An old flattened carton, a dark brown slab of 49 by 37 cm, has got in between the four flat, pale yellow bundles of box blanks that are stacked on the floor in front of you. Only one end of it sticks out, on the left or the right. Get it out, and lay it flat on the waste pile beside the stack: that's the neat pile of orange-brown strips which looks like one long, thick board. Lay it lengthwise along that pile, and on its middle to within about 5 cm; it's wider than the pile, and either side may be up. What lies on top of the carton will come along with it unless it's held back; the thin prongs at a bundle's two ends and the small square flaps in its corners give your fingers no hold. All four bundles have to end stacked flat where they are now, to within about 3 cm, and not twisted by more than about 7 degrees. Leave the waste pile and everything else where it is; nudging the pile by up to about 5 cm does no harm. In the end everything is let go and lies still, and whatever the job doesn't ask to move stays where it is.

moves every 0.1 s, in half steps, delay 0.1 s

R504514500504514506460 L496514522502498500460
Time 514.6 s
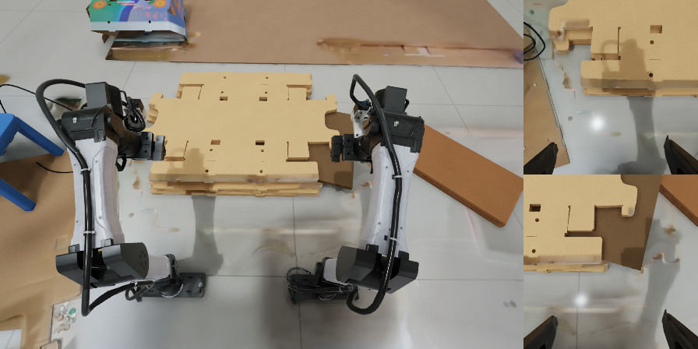C557 R560644361498588548600501502081 L424645362499589546600500501081

R508528501509528511460 L491526543504496500460
R514546499516550523475 L483546571506494500460
R518552495522566530492 L481560588508492499460
R519558490525576538500 L479566594508490497460
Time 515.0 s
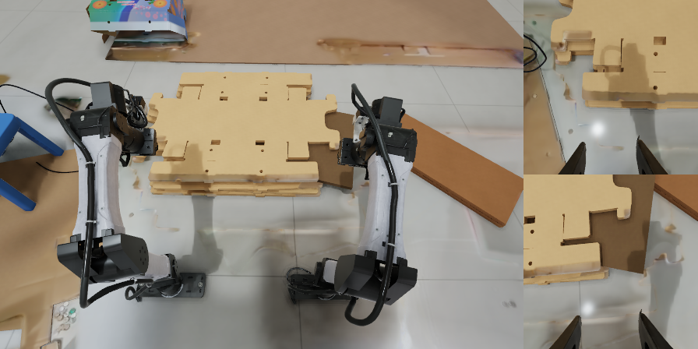C557 R562652363501582557598511482046 L421652375498585552600501503012

R519560490525578544500 L481568592506490498478
R521564490528580546500 L481566592506488498500
R523566492528580548500 L481568594506488498500
R525566492528580550500 L483568594506488498500
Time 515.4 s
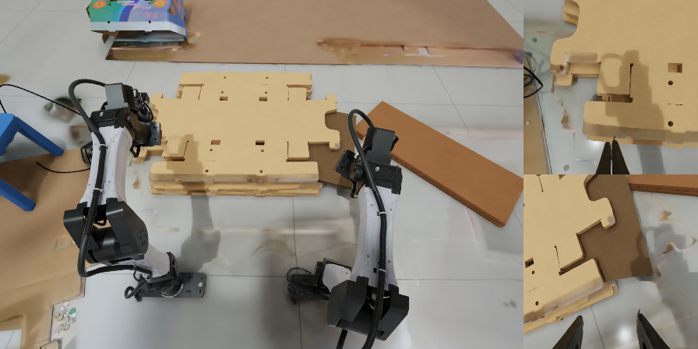C557 R564662363507573568584532456045 L417662390496583556600501507000

R527566492530580550500 L483568596508490499500
R529568492532578552500 L483568596508490499500
R529570492534576552500 L483570594506490500500
R527570492538574553500 L485570593506490500500
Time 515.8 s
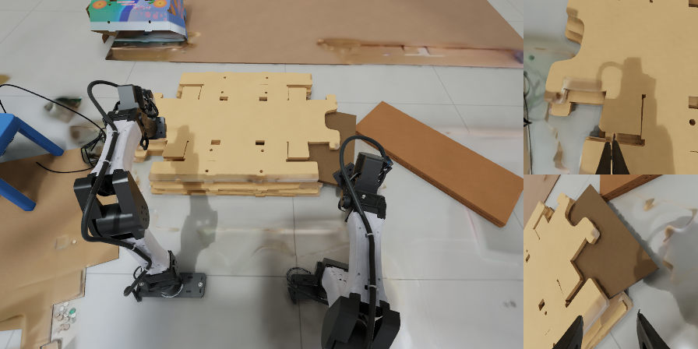C557 R568675363519561577549562439045 L413676409493579560599501511000

R527572492538572553500 L485560597510490499500
R525574492540570553500 L485546595512490501500
R525578492542568555500 L485536593514490501500
R522592494542562553500 L488536583514490501500
